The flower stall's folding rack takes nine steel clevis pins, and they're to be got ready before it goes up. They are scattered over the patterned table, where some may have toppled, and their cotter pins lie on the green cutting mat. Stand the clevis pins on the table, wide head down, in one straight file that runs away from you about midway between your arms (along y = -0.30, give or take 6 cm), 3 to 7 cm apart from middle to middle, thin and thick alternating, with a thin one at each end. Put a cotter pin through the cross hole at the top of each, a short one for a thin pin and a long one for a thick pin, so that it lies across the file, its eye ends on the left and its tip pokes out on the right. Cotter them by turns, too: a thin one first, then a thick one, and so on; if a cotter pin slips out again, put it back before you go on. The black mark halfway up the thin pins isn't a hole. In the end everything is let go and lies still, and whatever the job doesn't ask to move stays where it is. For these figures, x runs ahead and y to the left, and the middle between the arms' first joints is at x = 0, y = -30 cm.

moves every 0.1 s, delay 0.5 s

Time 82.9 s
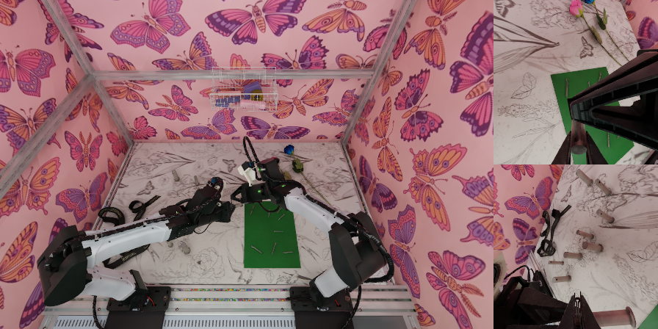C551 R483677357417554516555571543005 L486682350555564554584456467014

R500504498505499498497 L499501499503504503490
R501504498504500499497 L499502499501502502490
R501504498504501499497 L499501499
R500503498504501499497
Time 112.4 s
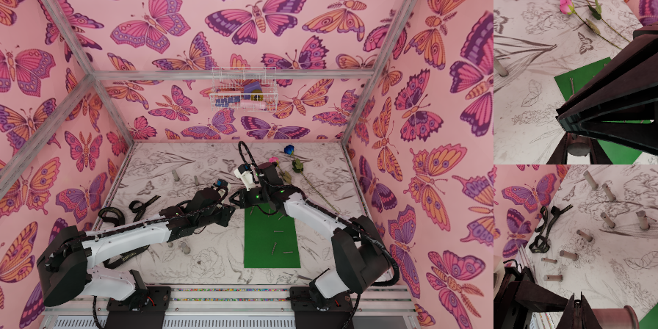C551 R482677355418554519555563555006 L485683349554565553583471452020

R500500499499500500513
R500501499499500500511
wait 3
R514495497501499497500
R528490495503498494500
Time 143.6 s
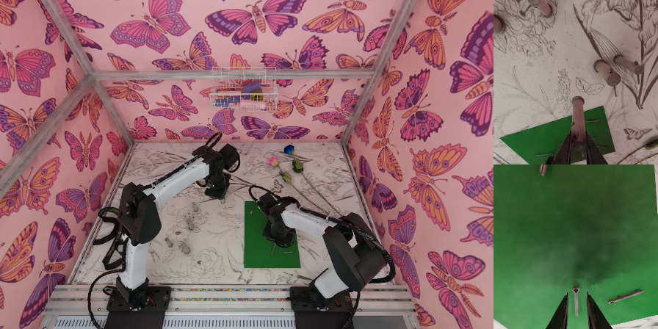C551 R526716330501600499592499461018 L473692367504600508533491594014

L490523490490500505490
L490521490490501505490
L490519490490501505490
L490518492490501505490
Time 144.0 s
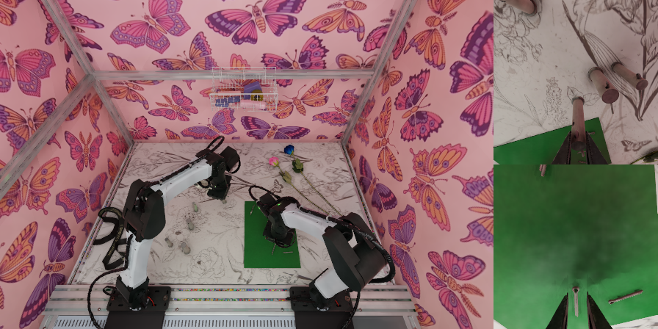C551 R526716330501600499592499461018 L473699371504600509531490594014

L490518494490500505490
L491516494490500505490
L490515491490500505490
L490515487489501505490
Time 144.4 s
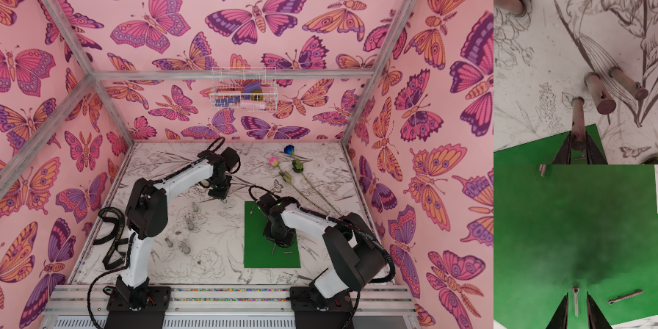C551 R526716330501600499592499461018 L473701373504600509531490594014

L489515483489501506490
L489514483489501506490
L489515482489501506490
L489515482489501506490
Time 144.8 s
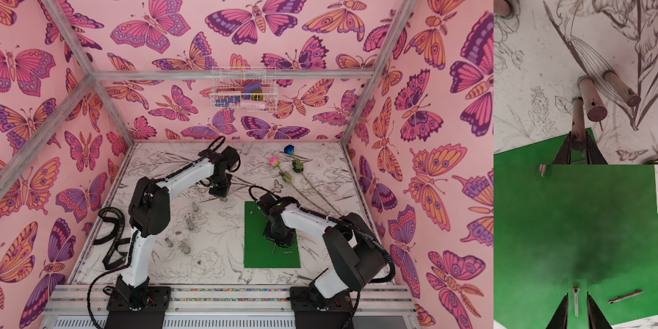C551 R526716330501600499592499461018 L473702376505599509531489595014

L489513483489500505490
L490508486491500504490
L493502490494500503490
L496499494497500501490
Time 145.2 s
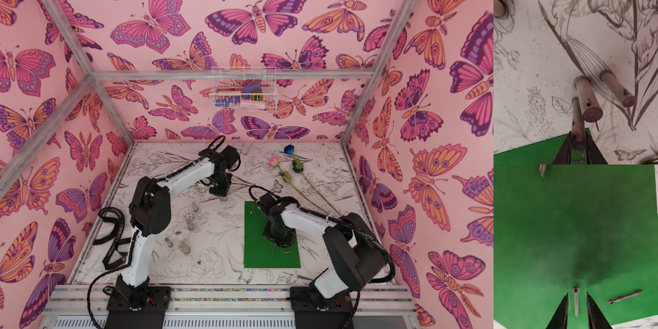C551 R526716330501600499592499461018 L473702376505599509531490594014

L498499497
L499500498
hold
hold
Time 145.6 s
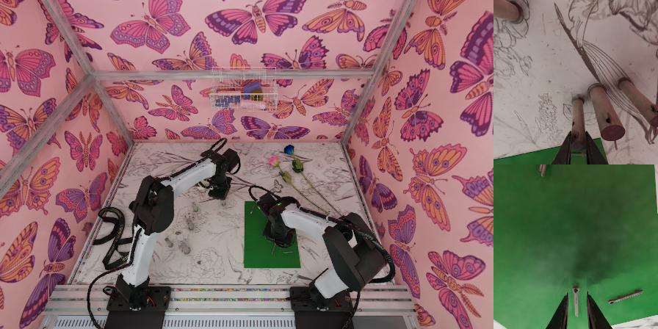C551 R526716330501600499592499461018 L471706373500600501532499595014

hold
R499502500500499500500 L499503499500500501490
R499505501500498500500 L499507499499500502490
R500507501 L499506498
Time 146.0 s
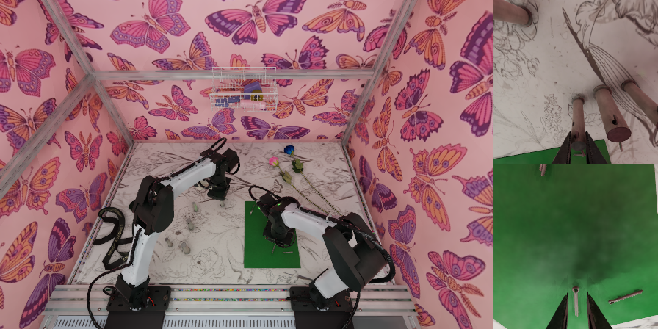C551 R526716330501600499592499461018 L471706372500600500532500595014

R500507501 L499506498
R500505500 L499506498499500501514
R500504499 L499506498499500501513
R501503498 L499506498499500501512
R502503498 L500506499
R502503497 L500505500
R502503497 L500504500
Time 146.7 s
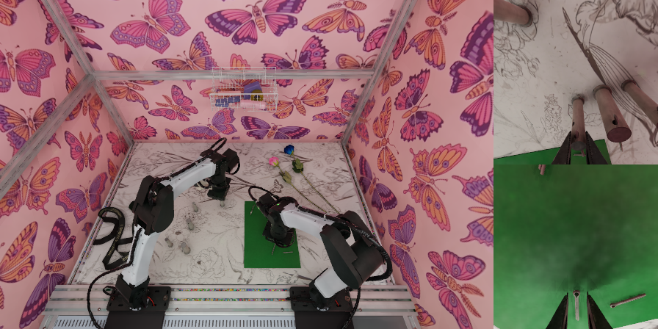C551 R526717330501600498592499461018 L471706372500600500532500595014

R502503497 L502488502503500498500
R501502499 L503471504507500495500
L504459506510500493500
L500445508513503491500
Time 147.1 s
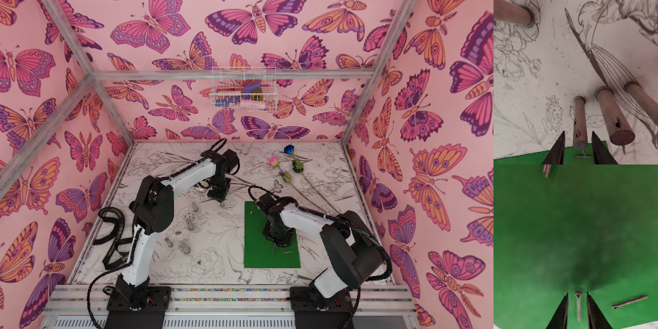C551 R526717331500600499592499462018 L470707372499600499532501595026

L497435511516507490500
L496446510513507492500
R501502499 L488463512510513495509
R501503499 L482479514507519499509
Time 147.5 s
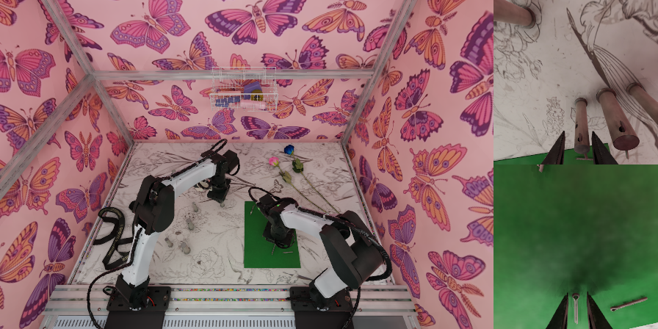C551 R526718330501600498593499462018 L470706371499600499532501595026

R500505499 L477485517506524500505
R500505500 L475485518506527501500
R499504501 L476485517506529501500
R500503501 L477485516506530501500
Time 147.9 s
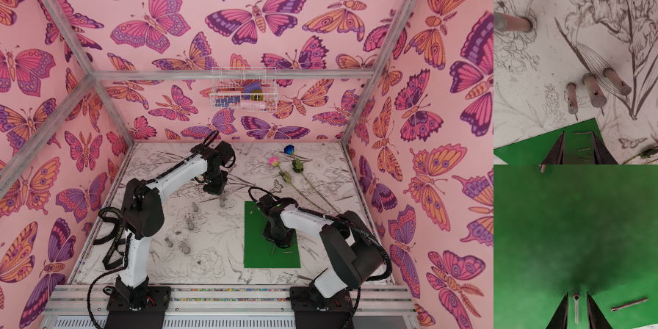C551 R526718330501600499593499462018 L469693374506599509537489592030

R499503501 L478485516505531501500
R499503501 L477486517505531501500
R499503501 L477486518506531501500
R500503501 L478487519506531501500
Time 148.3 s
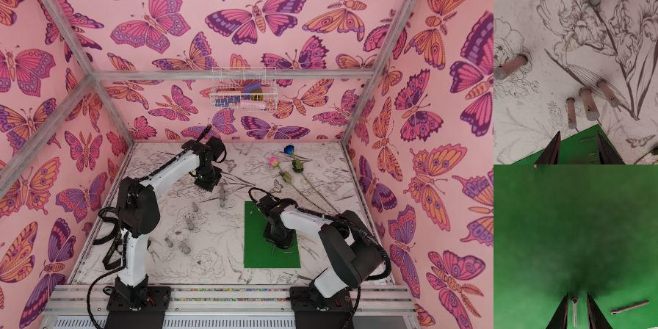C551 R526719330501600498593499462018 L460693379506599509556489582034

R500503501 L479489520506531501500
R499503501 L479489521506531502500
R499503501 L478491521505531502500
R499503501 L478492520505531502500
